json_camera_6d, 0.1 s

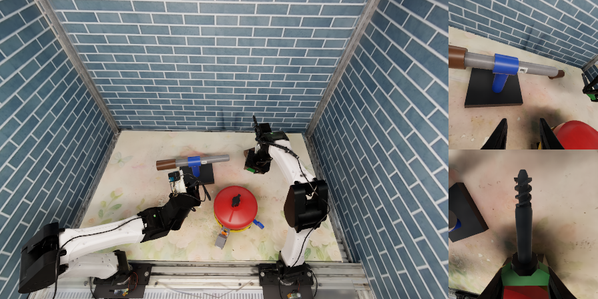R 116 87 891, -29 50 82, 92 39 9, 43. L -124 138 785, 20 -49 85, 92 -20 -33, 33. Camera 899, 2 -62 -78
{"right": {"position": [0.116, 0.087, 0.891], "rotation": [0.268, -0.776, 0.570, 0.918, 0.386, 0.094], "gripper": 0.043}, "left": {"position": [-0.124, 0.138, 0.785], "rotation": [-0.327, -0.850, -0.413, 0.924, -0.196, -0.327], "gripper": 0.033}}

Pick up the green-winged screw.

{"right": {"position": [0.080, 0.086, 0.882], "rotation": [0.258, -0.761, 0.595, 0.900, 0.413, 0.138], "gripper": 0.000}, "left": {"position": [-0.120, 0.132, 0.784], "rotation": [-0.467, -0.771, -0.434, 0.869, -0.307, -0.389], "gripper": 0.033}}
